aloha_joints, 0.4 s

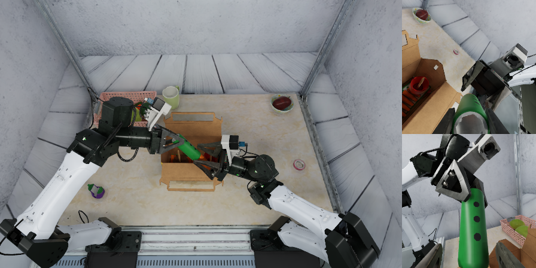R joints 39 60 27 51 -37 21, 192 -22 339, 23 94 24, 97 -19 -17, 59. L joints -30 70 82 -45 45 -15, 218 39 381, 16 -91 -39, -71 -38 59, 35. Camera -140 -36 950, 55 1 -83, 0 -100 -2
[-0.524, 1.228, 1.433, -0.785, 0.785, -0.263, 0.37, 0.677, 1.044, 0.470, 0.888, -0.641, 0.369, 0.64]

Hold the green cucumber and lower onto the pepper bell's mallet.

[-0.435, 1.071, 1.057, -0.071, 0.992, -0.746, 0.00, 0.635, 0.909, 0.286, 1.106, -0.569, 0.493, 0.65]
